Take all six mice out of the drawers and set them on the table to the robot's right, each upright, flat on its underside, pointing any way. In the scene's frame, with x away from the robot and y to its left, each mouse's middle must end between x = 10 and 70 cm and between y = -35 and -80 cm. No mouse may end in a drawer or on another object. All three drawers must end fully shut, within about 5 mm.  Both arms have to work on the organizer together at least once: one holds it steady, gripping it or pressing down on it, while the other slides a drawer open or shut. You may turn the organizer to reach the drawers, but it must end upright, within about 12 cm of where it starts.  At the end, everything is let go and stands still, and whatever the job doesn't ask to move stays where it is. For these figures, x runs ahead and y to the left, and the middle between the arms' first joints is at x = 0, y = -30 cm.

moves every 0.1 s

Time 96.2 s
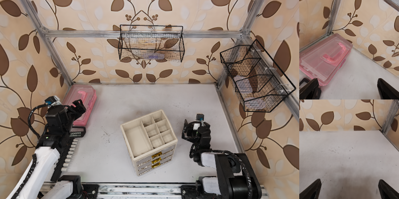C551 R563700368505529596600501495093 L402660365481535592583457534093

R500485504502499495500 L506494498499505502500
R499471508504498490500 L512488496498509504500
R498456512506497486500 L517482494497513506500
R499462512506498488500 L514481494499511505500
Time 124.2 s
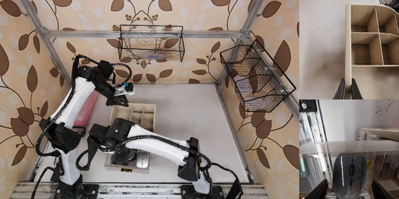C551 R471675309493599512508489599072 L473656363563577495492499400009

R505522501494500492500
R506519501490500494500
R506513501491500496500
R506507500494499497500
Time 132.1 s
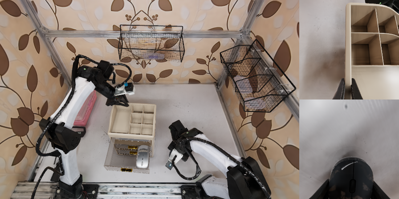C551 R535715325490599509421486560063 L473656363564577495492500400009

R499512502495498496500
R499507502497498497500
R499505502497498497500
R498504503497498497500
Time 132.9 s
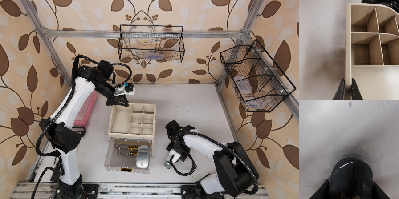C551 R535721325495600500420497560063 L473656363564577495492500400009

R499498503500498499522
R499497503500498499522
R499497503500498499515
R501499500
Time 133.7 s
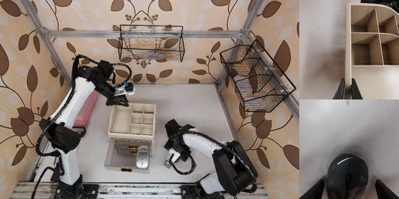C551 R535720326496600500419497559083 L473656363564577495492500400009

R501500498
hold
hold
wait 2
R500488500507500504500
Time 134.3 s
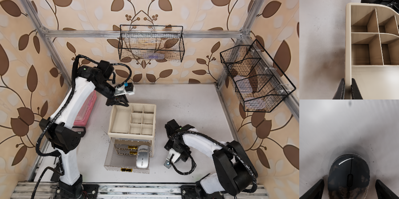C551 R535720325496600500419497558083 L473656363564577495492500400009

R500476500514500509500
R500457500516501509500
R500446499513501507500
R499440492506499503500
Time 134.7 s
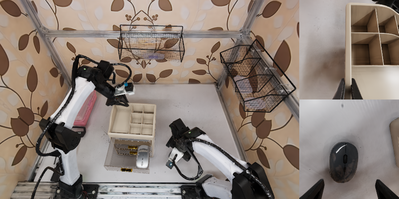C551 R534706326487598516419480556083 L473656363564577495492500400009

R497434486502497501500
R495433475500493500500
R494435466498490499500
R488444460497485498500
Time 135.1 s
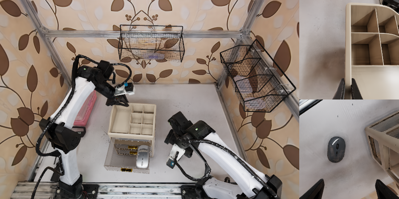C551 R529683321482597519414476544083 L473656363564577495492500400009

R483450459496482497500
R477455461497481497500
R474459464497481496500
R467462469499482498500
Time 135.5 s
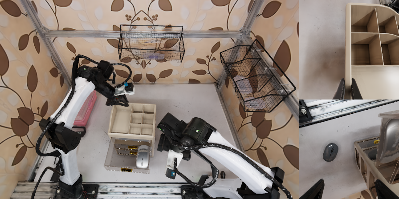C551 R520668310479597514405477523083 L473656363564577495492500400009

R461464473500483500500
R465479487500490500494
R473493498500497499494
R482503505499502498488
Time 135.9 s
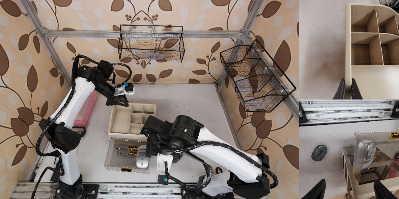C551 R508660304478597510403477505078 L473656363564577495492500400009

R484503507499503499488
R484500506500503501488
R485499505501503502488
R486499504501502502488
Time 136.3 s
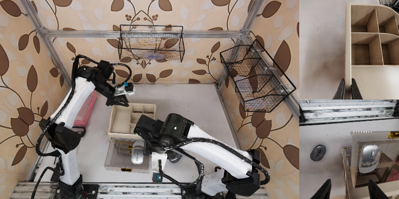C551 R504661305481598509402481506058 L473656363564577495492500400009

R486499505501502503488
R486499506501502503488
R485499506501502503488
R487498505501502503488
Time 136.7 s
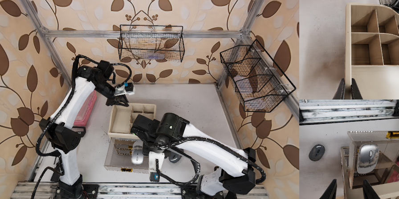C551 R502662306482598509402482506040 L473656363564577495492500400009

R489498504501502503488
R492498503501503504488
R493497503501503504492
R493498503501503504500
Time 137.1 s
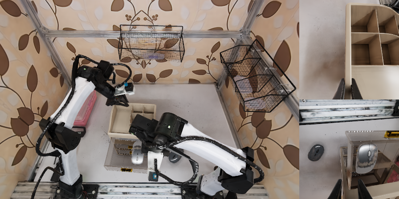C551 R501662306482598509402482506026 L473656363564577495492500400009

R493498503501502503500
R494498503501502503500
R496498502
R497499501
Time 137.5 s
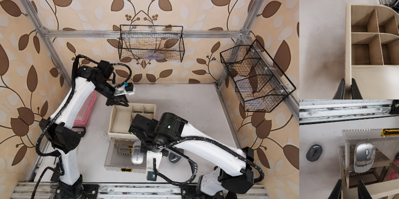C551 R500661307481598510402480508026 L473656363564577495492500400009

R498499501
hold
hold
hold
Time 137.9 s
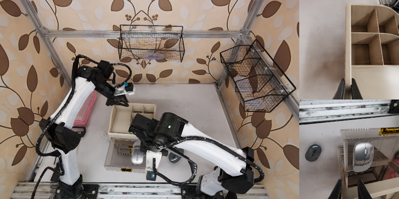C551 R499661307480597511403479508026 L473656363564577495492500400009

hold
hold
R487502505499501500520
R473503511499503499520
R462505515498504499533
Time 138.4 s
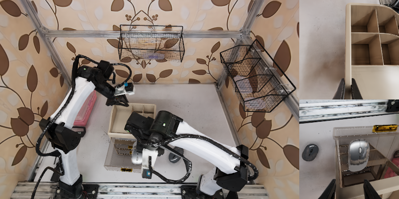C551 R494661309480597511403479509050 L473656363564577495492500400009

R459506517498505499522
R472514511497504496516
R485521506496503494500
R497527500495502491500
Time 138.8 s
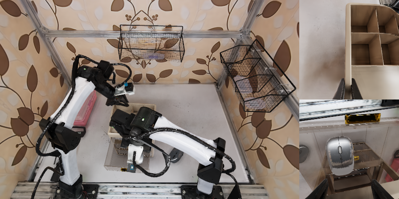C551 R484666314483598509402482513070 L473656363564577495492500400009

R501530499495501489500
R503531498495501489500
R503531498495500489500
R504529498495500489500
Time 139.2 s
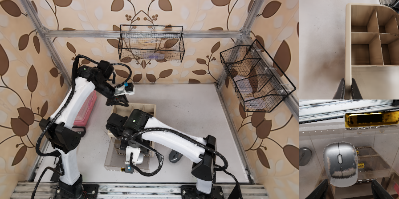C551 R483673314493600505401492514070 L473656363563577495492500400009

R504526498496500490500
R504524497497500492500
R505523497497500493500
R504519497497500495500
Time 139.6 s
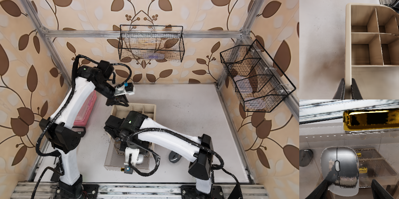C551 R483676314497600504401496514070 L473656363563577495492500400009

R504519497497500495500
R504519497497500495494
R504519497497500495494
R503519496496500495488
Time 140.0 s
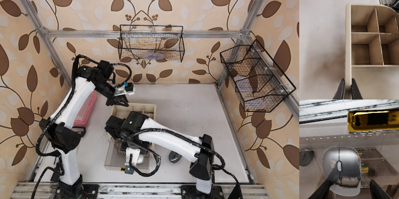C551 R484677314497600505401496514063 L473656363563577495492500400009

R502519496496500495488
R501519497496500495488
R498518497496500497488
R497518497496500498488
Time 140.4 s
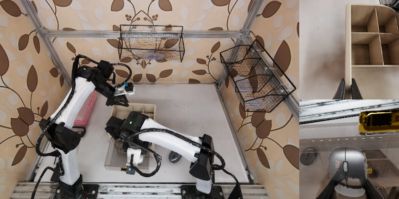C551 R486677314500600505401499514048 L473656363563577495492500400009

R495518498496500498488
R495519497496500498488
R496520497496500497488
R496521497496500497488
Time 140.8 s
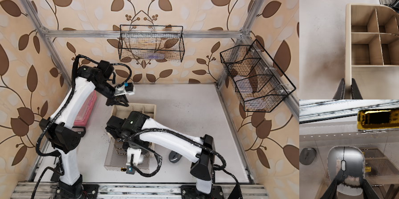C551 R486676314498600506401497514041 L473656363563577495492500400009

R496521497495500497488
R496522497495500496488
R496523497495500496488
R496524496495500496488
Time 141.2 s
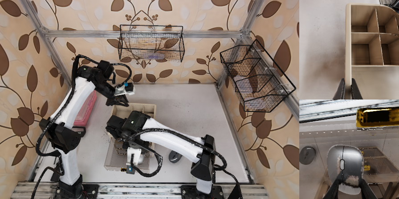C551 R486675314497600506401496514036 L473656363563577495492500400009

R496524496495500495488
R496525496495500495494
R497525496494500495488
R497526496494500495494
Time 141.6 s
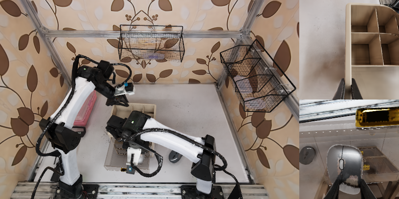C551 R486675314497600507401496514034 L473656363563577495492500400009

R497526496494500495494
R496522491495498496494
R496519486495497497504
R496516481496495498500
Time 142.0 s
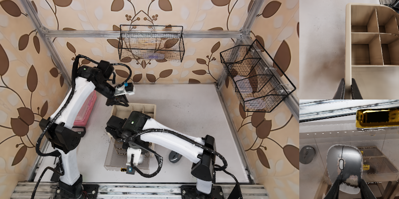C551 R486675314497600508401496513034 L473656363563577495492500400009

R495513476495494499500
R495509472494493500500
R496505470493493501500
R498487474495495508504
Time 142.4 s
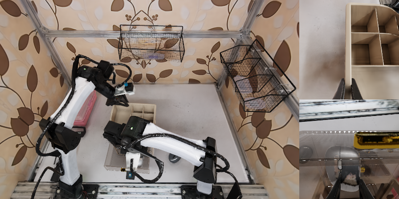C551 R484674310495599510401494508030 L473656363563577495492500400009

R500469480497496514504
R502449490500500517504
R502437494502501518504
R502453495500501512504
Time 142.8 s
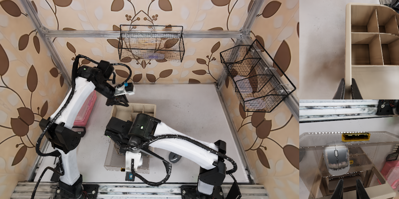C551 R481660307477597512403476505020 L473656363563577495492500400009

R507479493498501504504
R511498492496500498504
R509501493496500498504
R507501494497500499504
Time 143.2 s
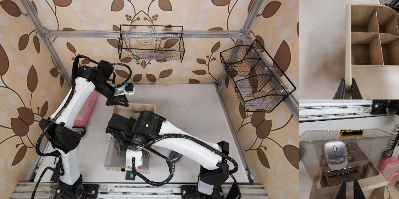C551 R482657307476596512403475506012 L473656363563577495492500400009

R506501494497500499504
R506500495498500500504
R505499496498500500504
R504499498499500500504
